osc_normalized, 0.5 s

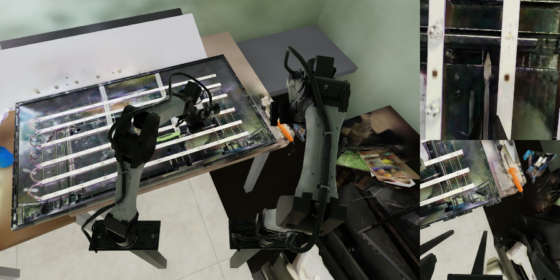R 273 -275 297, 43 0 -90, 2 -100 1, 92. L 431 -14 23, 18 -36 -91, -93 -37 -4, 10. Camera -171 -22 881, 53 -3 -85, -1 -100 2

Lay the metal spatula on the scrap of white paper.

[0.000, 0.000, 0.000, 0.000, 0.000, 0.000, -1.00, 0.000, -0.001, -0.019, 0.007, 0.015, 0.000, 0.78]
